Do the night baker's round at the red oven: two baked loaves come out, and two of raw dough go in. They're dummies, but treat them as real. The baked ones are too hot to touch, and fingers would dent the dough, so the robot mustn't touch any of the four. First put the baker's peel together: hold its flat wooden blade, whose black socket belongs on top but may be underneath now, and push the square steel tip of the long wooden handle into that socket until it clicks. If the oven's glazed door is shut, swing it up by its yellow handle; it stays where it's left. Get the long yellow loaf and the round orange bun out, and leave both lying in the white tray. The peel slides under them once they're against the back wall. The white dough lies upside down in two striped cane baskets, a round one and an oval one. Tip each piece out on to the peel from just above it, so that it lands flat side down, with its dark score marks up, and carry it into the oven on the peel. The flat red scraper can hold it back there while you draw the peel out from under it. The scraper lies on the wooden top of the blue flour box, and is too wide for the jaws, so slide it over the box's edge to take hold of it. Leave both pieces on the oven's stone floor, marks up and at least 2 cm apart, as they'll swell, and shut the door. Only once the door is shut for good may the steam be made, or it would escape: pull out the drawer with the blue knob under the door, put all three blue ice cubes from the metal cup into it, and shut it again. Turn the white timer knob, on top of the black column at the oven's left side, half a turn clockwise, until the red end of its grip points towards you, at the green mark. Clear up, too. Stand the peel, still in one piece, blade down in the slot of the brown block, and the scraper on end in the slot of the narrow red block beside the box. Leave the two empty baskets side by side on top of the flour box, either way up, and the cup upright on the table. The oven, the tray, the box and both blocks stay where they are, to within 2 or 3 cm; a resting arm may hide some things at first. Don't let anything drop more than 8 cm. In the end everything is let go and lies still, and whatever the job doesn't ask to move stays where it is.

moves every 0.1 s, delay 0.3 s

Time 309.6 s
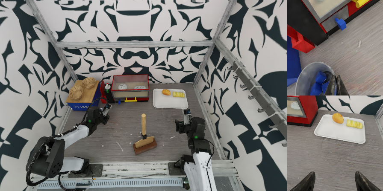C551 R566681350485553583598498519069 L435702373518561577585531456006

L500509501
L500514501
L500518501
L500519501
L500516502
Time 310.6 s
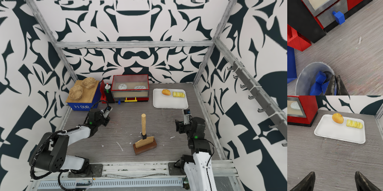C551 R566681350485553583598498519069 L435708373518560578585531456006

L500511501
L500508501
L500506501
L500506500
L500506500
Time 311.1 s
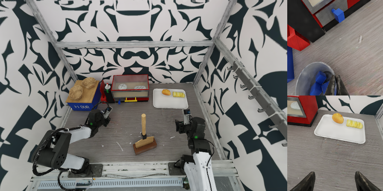C551 R566681350485553583598498519069 L435710373518560578585531456006

L500507500
L500507499
L500507499
L500507499
L500507499
L500507499
L500507499
L500506499
L500504500
L500502500
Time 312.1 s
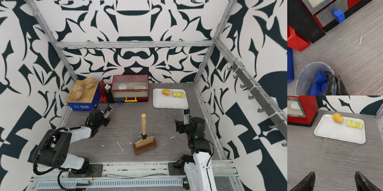C551 R566681350485553583598498519069 L435710373518559578585531457006

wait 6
L500502499
L500502499
hold
L500502499
hold
L500502499499500500525
L500502499499500500525
L500502499499500500519
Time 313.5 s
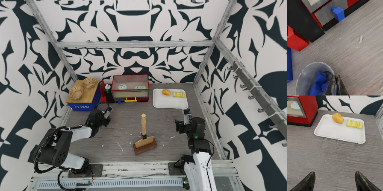C551 R566681350485553583598498519069 L435711374518560578584531456006

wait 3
L499496497
L499492496
L498481492
L497470490
L501463493502497497500
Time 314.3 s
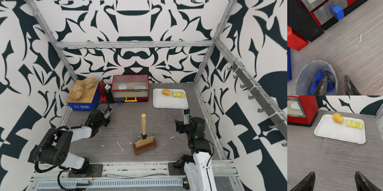C551 R566681350485553583598498519069 L435712373518561577584531456029

L505463499502494495500
L513470511503489491500
L519475520504484489500
L522483528505480486500
L521487535507476484500
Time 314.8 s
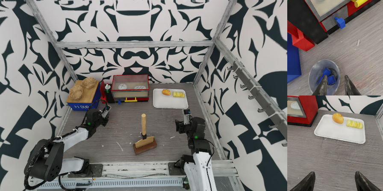C551 R566681350485553583598498519069 L436702371518558579586529458029

L520490539510474483510
L518489539512475483510
L513486533513479485506
L509485529513481486500
L507485525512484488500
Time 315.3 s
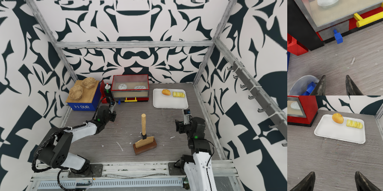C551 R566681350485553583598498519069 L446703380511556582595517475036

L508487523511486490500
L508489519509488492500
L507489516508490493500
L505488513507492494500
L504489512507493495500
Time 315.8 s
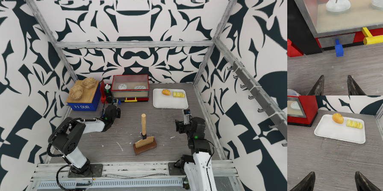C551 R566681350485553583598498519069 L450705387502549587600507493039

L504491512506493495500
L506492512506493496500
L506493511506494496500
L504491509506495497500
L503490507505496497500
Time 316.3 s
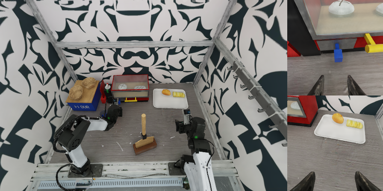C551 R566681350485553583598498519069 L452706390499547588600502500039

L502488507505496498500
L502488506504497498500
L502489506504497499500
L502490505504497499500
L502490505504497499500
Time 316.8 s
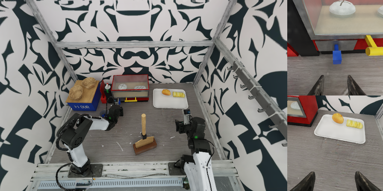C551 R566681350485553583598498519069 L453707391497545589600500503039

L502490505504497499500
L503490505504498499500
L503490505504498499500
L502491505503498499500
L501493504503498500500
L501494504
L501495503
L501495503
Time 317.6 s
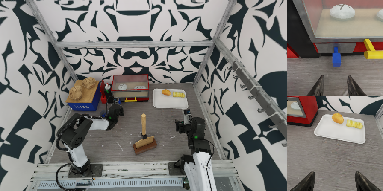C551 R566681350485553583598498519069 L453706392497544590600500504039

L502495503
L502495503
L502495503
L501495503
L501494503
L501495502
L501496502
L501496502
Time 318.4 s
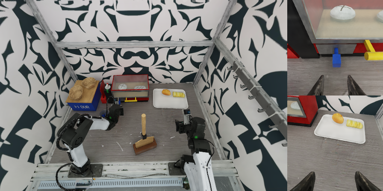C551 R566681350485553583598498519069 L453705392496543590600500504039

L501496502
L501496502
L501496502
L501497501
hold
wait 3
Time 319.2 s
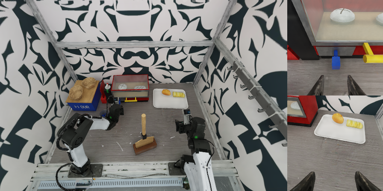C551 R566681350485553583598498519069 L453704393496542591600500505039

L500502503
L500503505
L500505511
L500506516
L500507520
L499508521
L498507517
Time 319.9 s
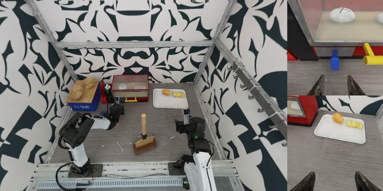C551 R566681350485553583598498519069 L454705395495542591600500505039

L499504513
L500502507
L500500505
L499500503499502500461
L498501502499502500461
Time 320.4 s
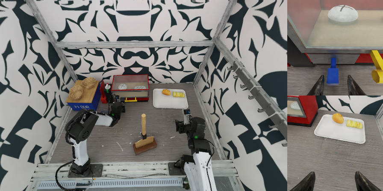C551 R566681350485553583598498519069 L454708401494542591600499506039

L501501502499503499482
L503500502499503499484
L503501501499503499484
L503501501499503499484
L503500501499503499490
